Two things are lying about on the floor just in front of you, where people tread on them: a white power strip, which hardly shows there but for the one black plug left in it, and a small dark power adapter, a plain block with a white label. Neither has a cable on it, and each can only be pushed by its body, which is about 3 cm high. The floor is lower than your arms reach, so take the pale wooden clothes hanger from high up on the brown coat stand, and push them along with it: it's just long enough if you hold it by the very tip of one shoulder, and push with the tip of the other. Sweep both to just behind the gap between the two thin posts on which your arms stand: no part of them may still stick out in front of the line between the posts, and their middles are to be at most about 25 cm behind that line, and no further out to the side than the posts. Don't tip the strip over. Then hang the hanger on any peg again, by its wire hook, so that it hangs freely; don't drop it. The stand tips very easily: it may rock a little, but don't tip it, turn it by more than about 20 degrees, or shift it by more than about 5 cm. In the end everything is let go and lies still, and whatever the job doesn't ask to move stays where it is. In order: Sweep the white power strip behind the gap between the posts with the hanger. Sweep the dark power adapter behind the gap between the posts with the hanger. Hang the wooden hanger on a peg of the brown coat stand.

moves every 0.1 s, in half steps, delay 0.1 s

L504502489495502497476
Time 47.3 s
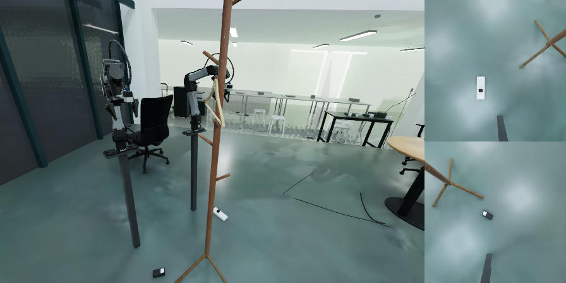C522 R403562459532589467430499429093 L525561587533588466428500430093

L510504476493502493476
L520508448484506486487
L527504425474508478500
L525494439476506479500
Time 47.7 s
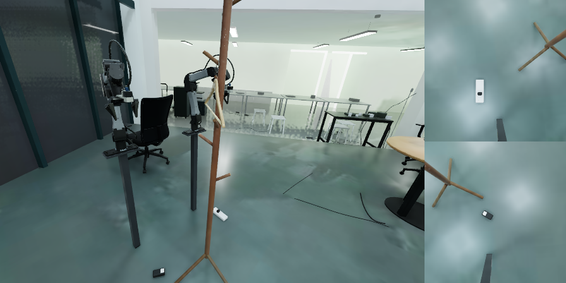C522 R403562459532589467430499429093 L526565583533587464427499432070

L527484429470506474500
L530480418463508471500
L521484428468508477500
L520480420464510475500
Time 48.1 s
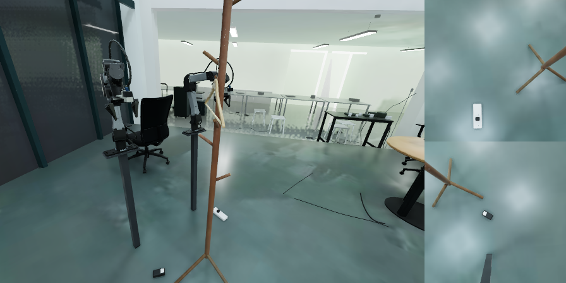C522 R403562459532589467430499429093 L529568574539580454424499435070

L518472410459510470500
L508476399455514469500
L504470396450516467500
L500458401448514466500
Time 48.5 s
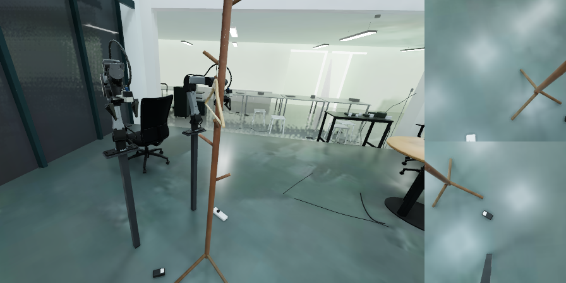C522 R403562459532589467430499429093 L530571562543569442420498440070

L493452406446514464500
L482444414444516464500
L478440423442514467500
L471436432442514467500
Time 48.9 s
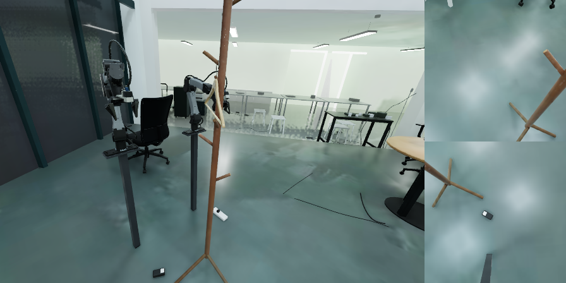C522 R403562459532589467430499429093 L526574550544552427415497447070

L464432437440514467500
L456430450440514469500
L451426459438514469500
L445422472438514469500
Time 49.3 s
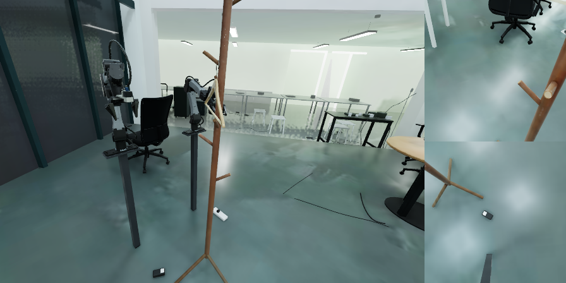C522 R403562459532589467430499429093 L519574541541531414410496456070

L440420481438512469500
L436416494437512472500
L434414504437512474500
L431412515437512476500
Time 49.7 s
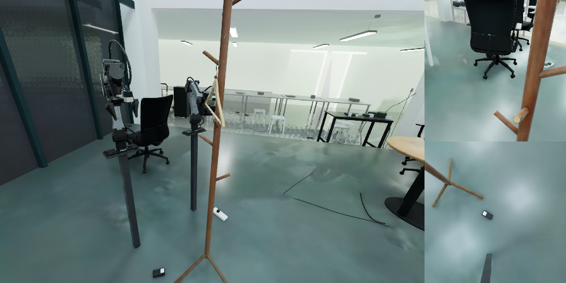C522 R403562459532589467430499429093 L508572537534508406406497465070

L435412523440512477500
L449418524449508482500
L460424527455506485500
L464432526459506486500
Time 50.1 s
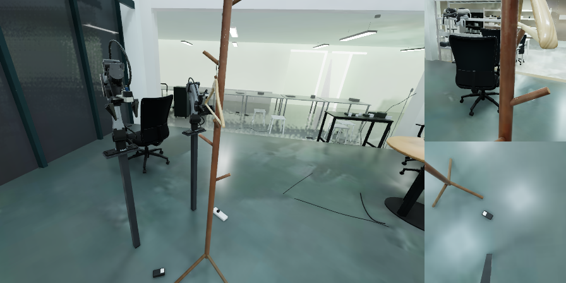C522 R403562459532589467430499429093 L499567538527486405404498473070

L466446526466506489500
L472454525470504491500
L477462520476502492500
L482468517481502495500
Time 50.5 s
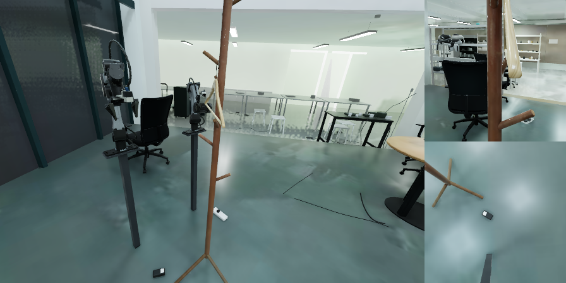C522 R403562459532589467430499429093 L494562540523472407403499477070

L484474515483502495500
L486480514485502496500
L484482515485502496500
L484484515487502496500
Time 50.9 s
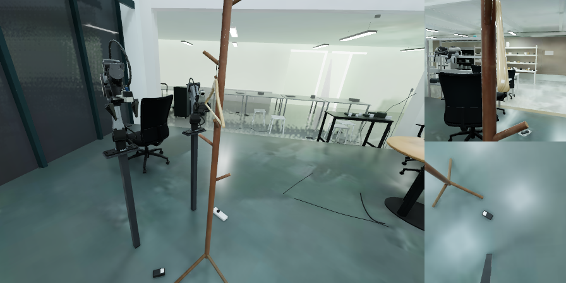C522 R403562459532589467430499429093 L491559542520466408402499479070

L490486512489500498500
L495488509491500497500
L497490507493498497500
L499494504
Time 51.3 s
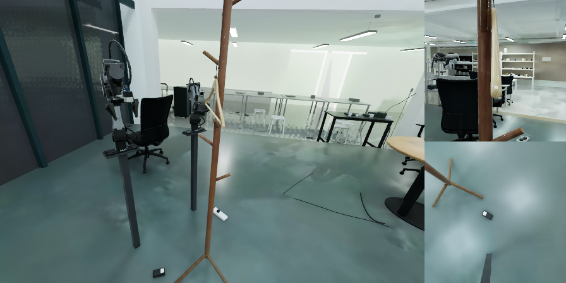C522 R403562459532589467430499429093 L490558543519463409402499480070

L499496504
L499496504
L499496504
L498496502
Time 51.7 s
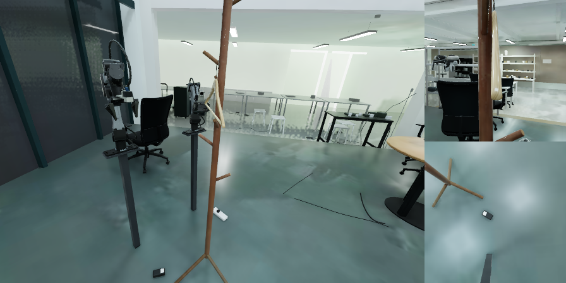C522 R403562459532589467430499429093 L490558543519462410402499479070

hold
hold
hold
hold
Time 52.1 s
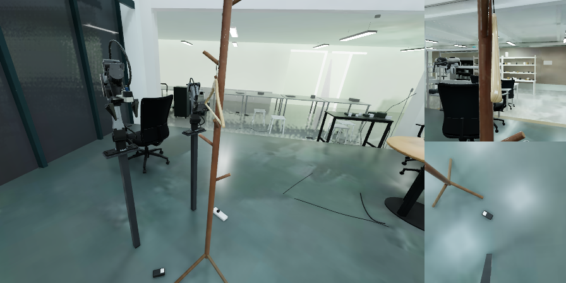C522 R403562459532589467430499429093 L490557543520461410402500479070

L503498491500500502472
L505496481500500502472
L508492462500500502485
L512480446
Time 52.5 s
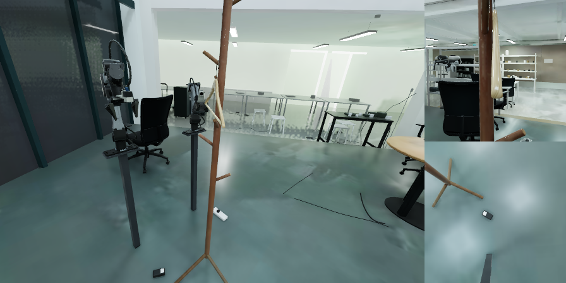C522 R403562459532589467430499429093 L490559542520463409402500479042

L514466437494502499500
L514462437492500499500
L515464439492500499500
L513466439494500499500
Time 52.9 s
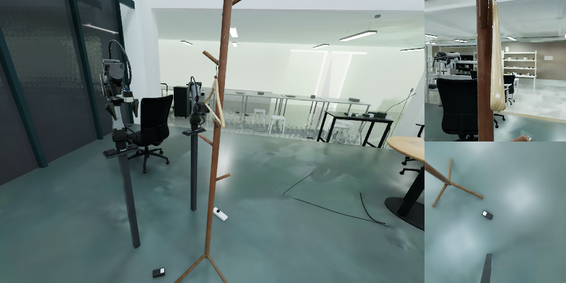C522 R403562459532589467430499429093 L492558532520463409402499479042

L512464446494500499500
L510464450
L511468452
L511474454
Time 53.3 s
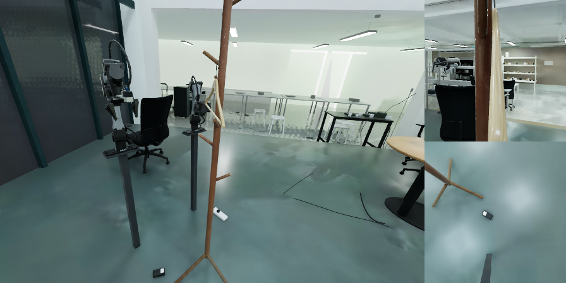C522 R403562459532589467430499429093 L494553523520460410402499479042

L508488464
L507494470
L506496473
L504496477504502501488
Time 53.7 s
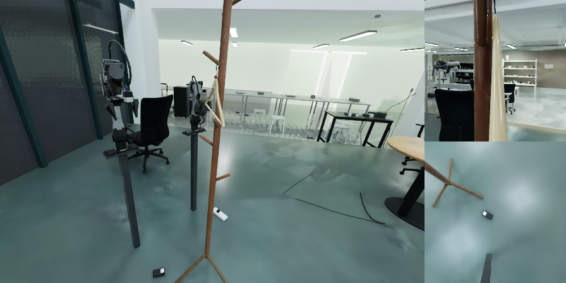C522 R403562459532589467430499429093 L495550519520459411402499479042

L503498481502502502487
L502500488504502501493
L502500488
L502498489
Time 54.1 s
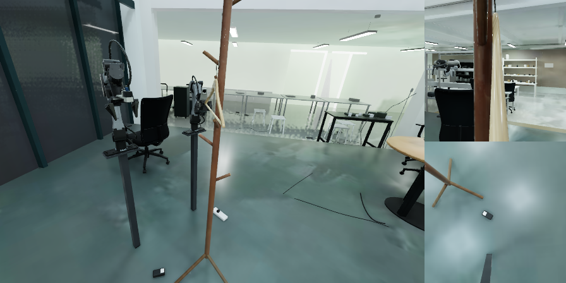C522 R403562459532589467430499429093 L495550518520460411402499479030

L502496489
L503496491500500500470
L501500494500500500470
L501504496502500502488
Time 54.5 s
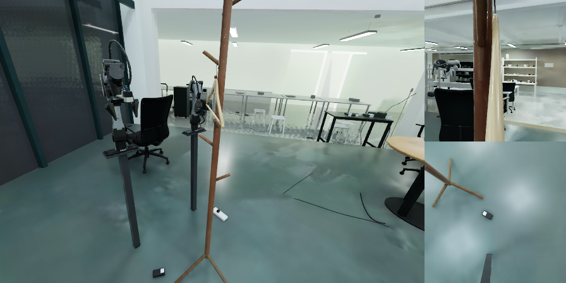C522 R403562459532589467430499429093 L495549517520460411402499479012

L502504498502500502489
L502504498502500502489
L500498498
L498494498
L496486499
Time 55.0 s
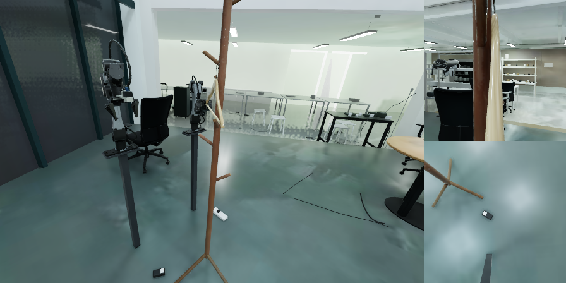C522 R403562459532589467430499429093 L495549517520460410402499479012

L494480499
L492476501
L493474505
L493476507
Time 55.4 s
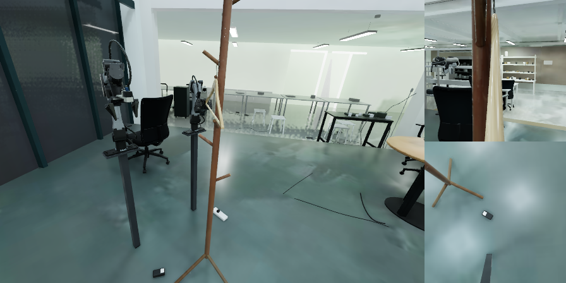C522 R403562459532589467430499429093 L495548515520462410402499479012

L493480507
L493482509
L495482509
L495482509
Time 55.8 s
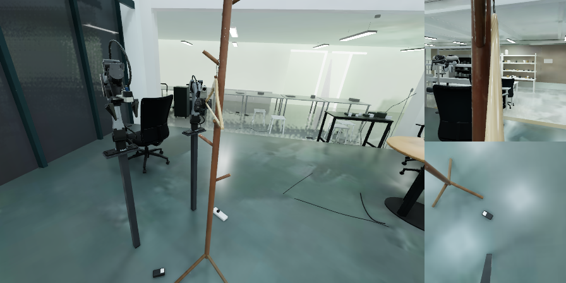C522 R403562459532589467430499429093 L495548515520463409402499479012

L495482509
L495482509
L495484507
L497486507
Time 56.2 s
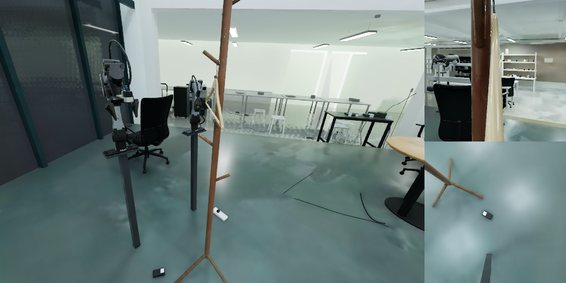C522 R403562459532589467430499429093 L495547516520463409402499479012

L499490504
L499490504
L499490504
L499490504
L499490504
L499492504
L499492504
L499492504
L499492504
L499492504
L499492504
L499492504
L498494502
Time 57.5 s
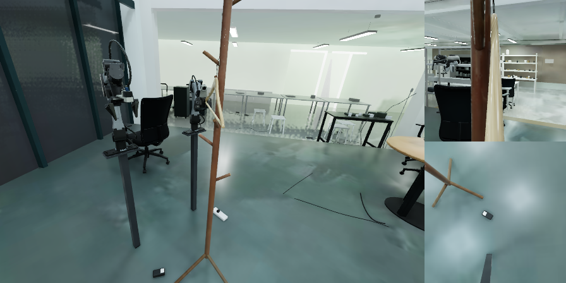C522 R403562459532589467430499429093 L495546516521462410402499478012

L498496502
hold
hold
hold
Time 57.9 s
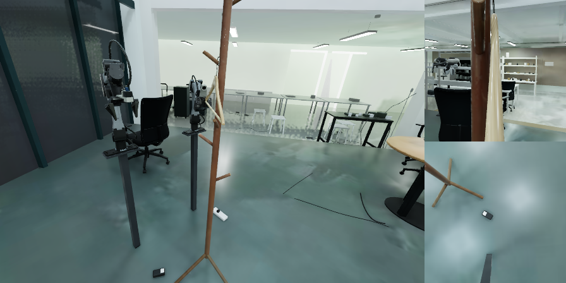C522 R403562459532589467430499429093 L495545516520461410402499478012

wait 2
L494496499
L489492498
L477482494
L468476491
L462468488
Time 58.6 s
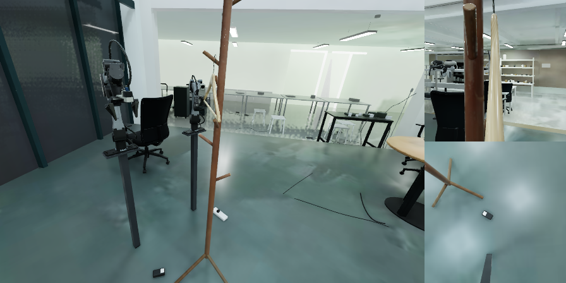C522 R403562459532589467430499429093 L491543516518460410402500481012

L459466486502494502490
L457470485504492501490
L457478483507492503490
L477494485509490503490
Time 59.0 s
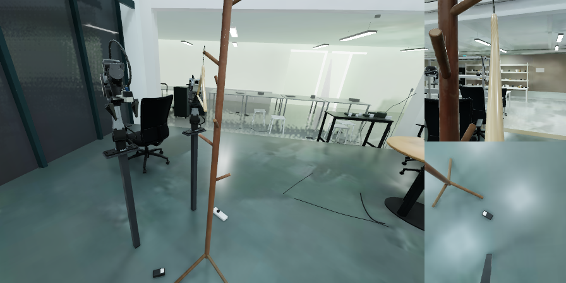C522 R403562459532589467430499429093 L481536515515457411401500483012

L481502485509490503490
L484508486509490503490
L479506485507490503490
L475504484506492501490
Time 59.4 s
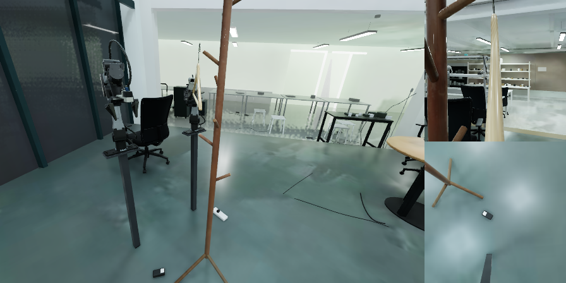C522 R403562459532589467430499429093 L475535514517458411402500482012

L485508484506492501490
L493512483508492501490
L495518481508494501490
L493518479508494501490
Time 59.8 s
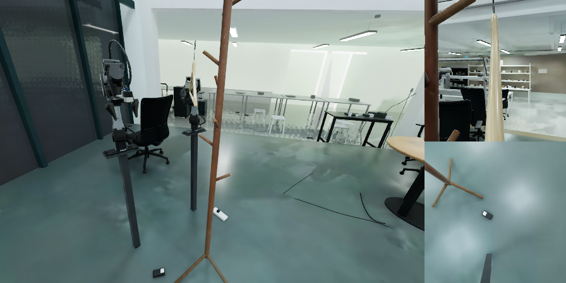C522 R403562459532589467430499429093 L471533514518457411402500481012

L488518478508496501490
L486520478508496501490
L493520479508496501490
L499520480508496501490
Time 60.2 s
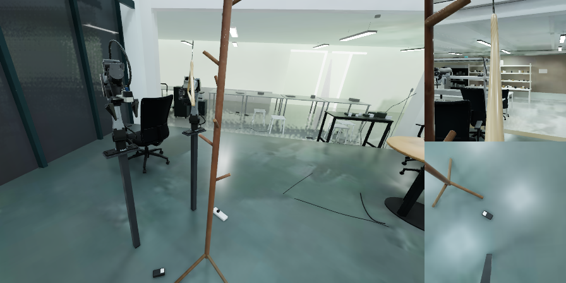C522 R403562459532589467430499429093 L468533514518457411402500481012

L505520479508494501490
L505520479508496501490
L503520479508496501490
L503520479508496501490
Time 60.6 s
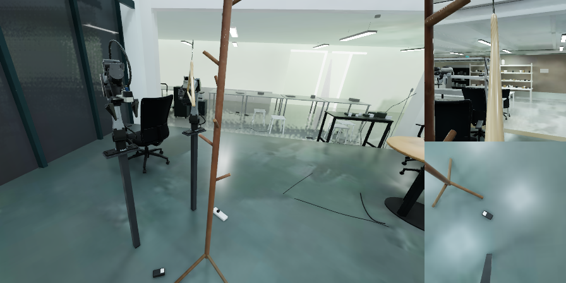C522 R403562459532589467430499429093 L468533514518457411402500480012

L501520484508498501490
L502516489506498501490
L501508494
L500502498
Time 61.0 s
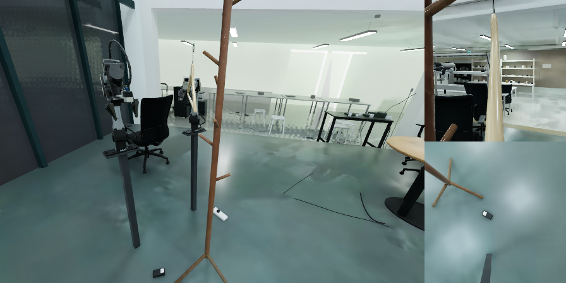C522 R403562459532589467430499429093 L469535512520460410402500478012

hold
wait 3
L497516494504502499490
L492534489510504498490
L487562482517508495490
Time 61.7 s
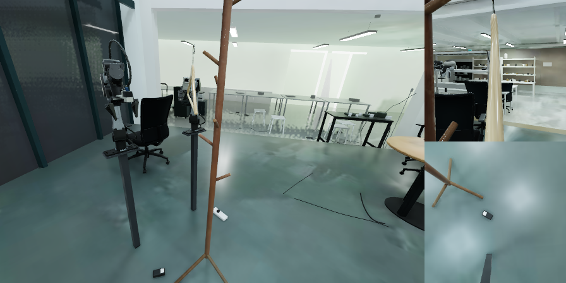C522 R403562459532589467430499429093 L469536511520461410402500478012

L482588478525510494490
L480604477529514491490
L478618477533514491490
L478620479533516493490
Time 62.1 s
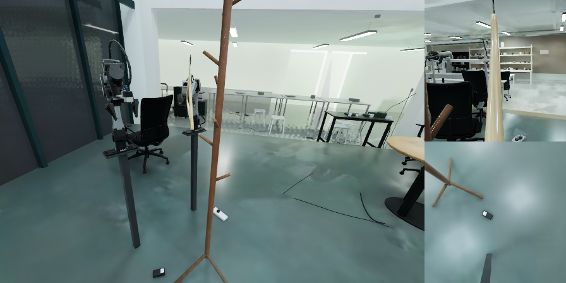C522 R403562459532589467430499429093 L467544509517469407402504481012

L481618483531514493490
L484616488531514493490
L485616494531514493490
L486614498529514493490
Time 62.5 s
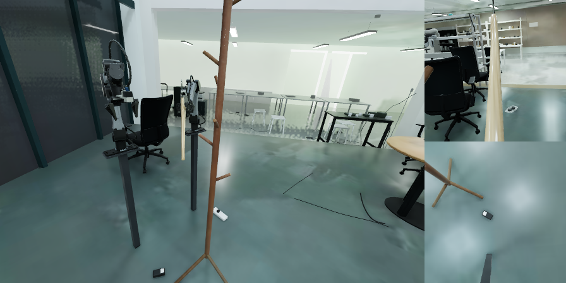C522 R403562459532589467430499429093 L464560506510483402401510488012

L490614502530514495490
L494614503530512495490
L499614506530510495490
L504612510530510495490
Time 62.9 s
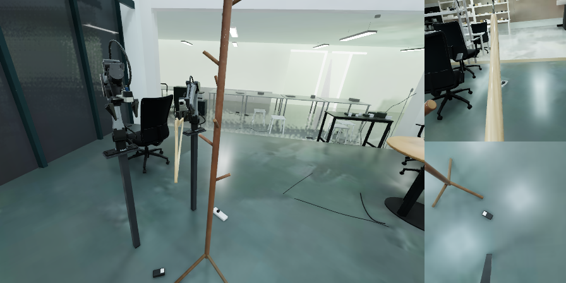C522 R403562459532589467430499429093 L461575505504497400401513496012

L504612514530510495490
L504612515530510495490
L505612519532508495490
L508612523532508497490
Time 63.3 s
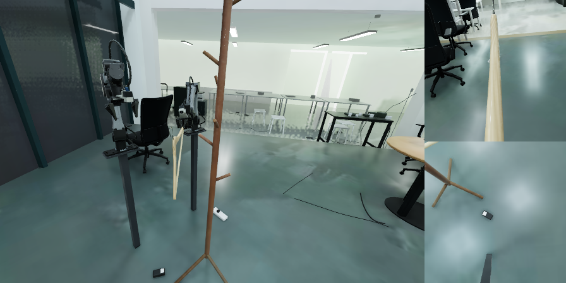C522 R403562459532589467430499429093 L461591506499512401401515502012

L510610527532508497490
L513612530530508497490
L516612534530506497490
L514610536532506497490
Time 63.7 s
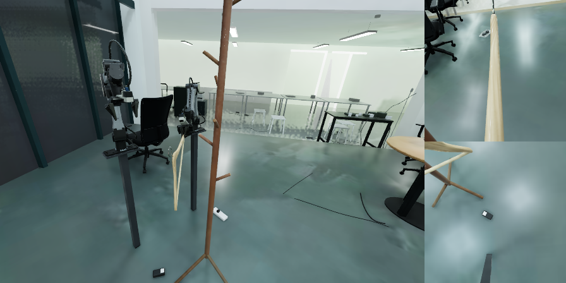C522 R403562459532589467430499429093 L462605509496526404402516508012

L516606538532506499490
L519604542530506499490
L519606546530506499490
L522608549533504501490
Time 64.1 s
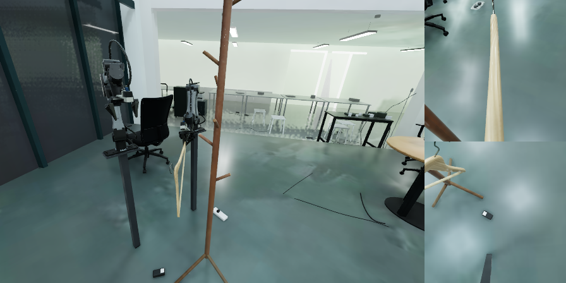C522 R403562459532589467430499429093 L464619513495540409402515512012

L522606551533504501490
L523602553533504501490
L525600557533502501490
L528602560533502503490
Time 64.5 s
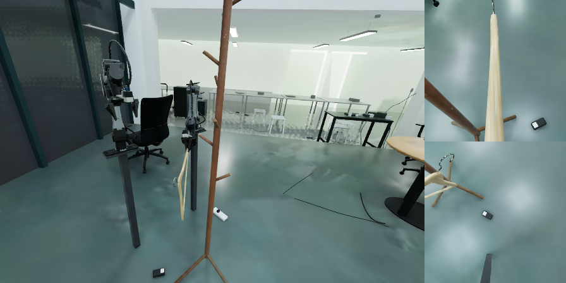C522 R403562459532589467430499429093 L467633518494553416402513515012

L528600562533502503490
L533600566533500503490
L533598568533500505490
L531596570533498505490
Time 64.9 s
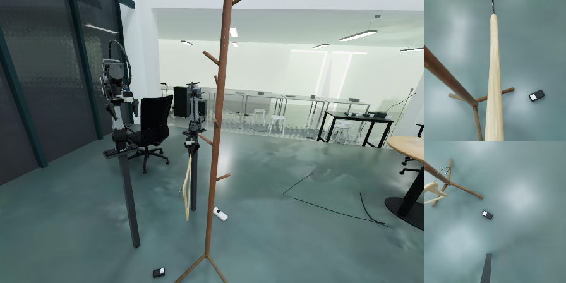C522 R403562459532589467430499429093 L472646524495564424402511515012

L534594572533498505490
L536592573533496505490
L536590575532496507490
L524564559525498506490
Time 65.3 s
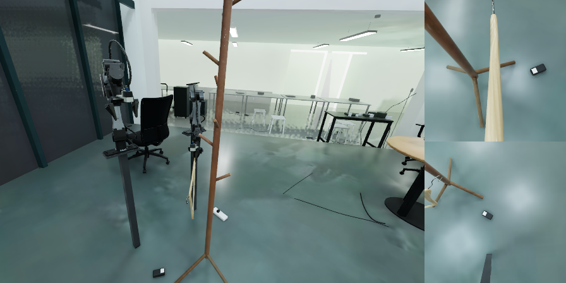C522 R403562459532589467430499429093 L479658531497574433401508513012

L525560557523496506490
L527560556523496506490
L540572562526492508490
L527562558523494506490
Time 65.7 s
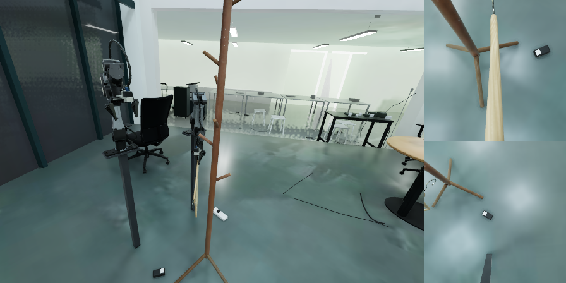C522 R403562459532589467430499429093 L484666536499580440401506510012

L526560563524494508490
L528560562522494509490
L541568568524490508490
L530558564522492509490
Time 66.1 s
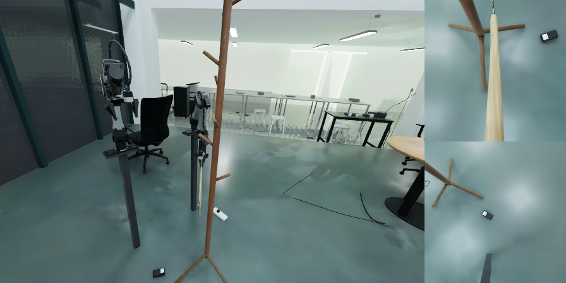C522 R403562459532589467430499429093 L491674541501584446400504505012

L525556567522492509490
L525556569522490509490
L538566575524486510490
L525554569522490511490
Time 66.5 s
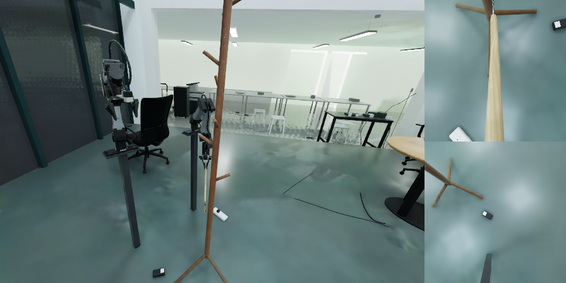C522 R403562459532589467430499429093 L499681546504588452400504498012

L523554571522490511490
L522554575522490509490
L531564582522486511490
L518554578520488511490
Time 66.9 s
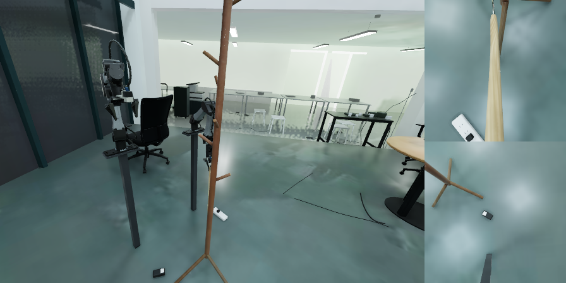C522 R403562459532589467430499429093 L507687551507590457400503491012

L516552578520488511490
L518552578520486509490
L530560584522484511490
L516550578520486511490
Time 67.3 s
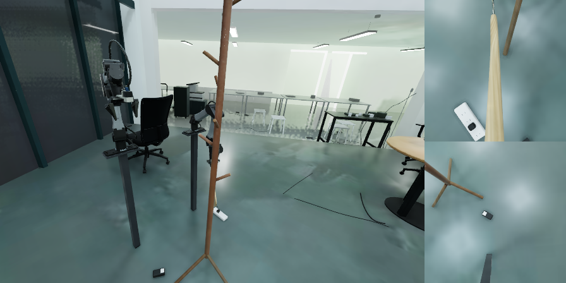C522 R403562459532589467430499429093 L515693557509592461401503484012

L513550583520486511490
L509552584520486511490
L516562591520484513490
L507550584518486513490
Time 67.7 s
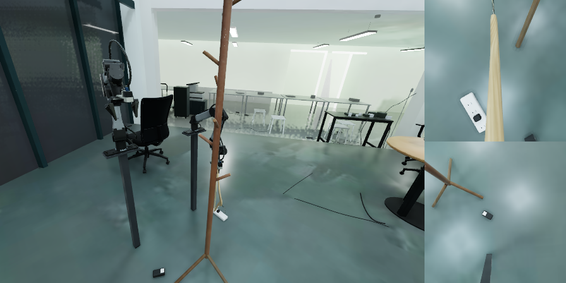C522 R403562459532589467430499429093 L523699563513593465403504475012

L503548585518484513490
L501550585518486513490
L508560592518482513490
L497550583516486514490
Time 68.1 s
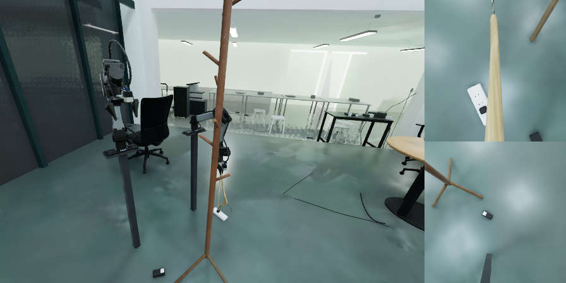C522 R403562459532589467430499429093 L531705570516594469406505467012

L493548586516484514490
L491550586515484516490
L500558591514482514490
L489548583515484516490
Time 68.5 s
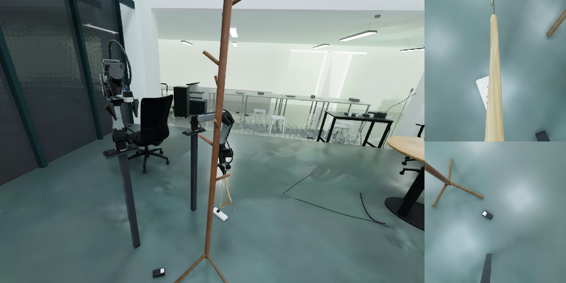C522 R403562459532589467430499429093 L538711578520594473409507458012

L485548583513484516490
L485550581511486517490
L491558586511482517490
L478548578509486517490
